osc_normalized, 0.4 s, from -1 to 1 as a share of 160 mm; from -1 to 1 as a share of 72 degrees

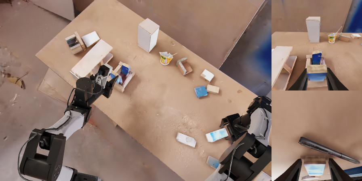R 334 -378 16, -14 23 -96, -87 -50 1, 57. L 447 152 142, 86 -39 -33, -42 -91 -1, 37. Camera 56 -29 1060, 35 7 -93, 20 -98 0

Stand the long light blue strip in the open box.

[0.000, 0.000, 0.000, 0.000, 0.000, 0.000, -0.25, -0.003, 0.004, -0.001, 0.000, 0.004, -0.001, 0.44]
